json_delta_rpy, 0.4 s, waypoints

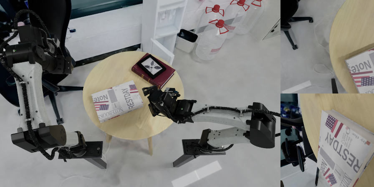R 212 -24 156, 67 45 -59, -48 -33 -81, 93. L 277 352 312, 49 -2 -87, -2 -100 1, 94. Camera -181 39 899, 49 -3 -87, -3 -100 2

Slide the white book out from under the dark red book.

{"right": {"position": {"x": -3.4, "y": -1.1, "z": -6.1}, "rotation": {"roll": -1.1, "pitch": 1.2, "yaw": 0.8}, "grip": 1.00}, "left": {"position": {"x": 0.9, "y": 0.5, "z": -0.8}, "rotation": {"roll": 0.3, "pitch": 0.2, "yaw": 0.1}}}
